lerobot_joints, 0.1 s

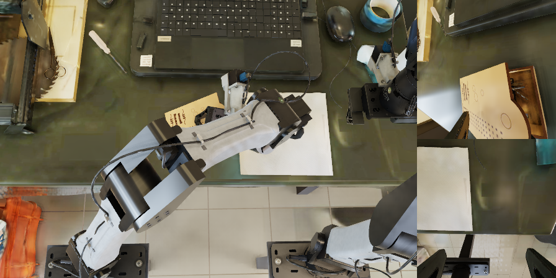R joints -20 92 80 -79 0 -20, 263 -323 127, 0 0 -100, 1 -100 0, 92. L joints -57 122 91 -73 -41 -58, 287 0 51, 45 52 -73, 7 -83 -55, 43. Camera -7 23 823, 31 -3 -95, -2 -100 3
{"right_j1.pos": -19.8, "right_j2.pos": 91.6, "right_j3.pos": 80.1, "right_j4.pos": -78.7, "right_j5.pos": -0.1, "right_j6.pos": -20.5, "right_grip.pos": 100, "left_j1.pos": -56.5, "left_j2.pos": 121.7, "left_j3.pos": 90.7, "left_j4.pos": -73.2, "left_j5.pos": -41.5, "left_j6.pos": -57.8, "left_grip.pos": 47}

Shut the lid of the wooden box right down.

{"right_j1.pos": -19.8, "right_j2.pos": 91.6, "right_j3.pos": 80.0, "right_j4.pos": -78.7, "right_j5.pos": -0.1, "right_j6.pos": -20.5, "right_grip.pos": 100, "left_j1.pos": -58.0, "left_j2.pos": 129.2, "left_j3.pos": 97.4, "left_j4.pos": -76.5, "left_j5.pos": -47.6, "left_j6.pos": -63.1, "left_grip.pos": 47}
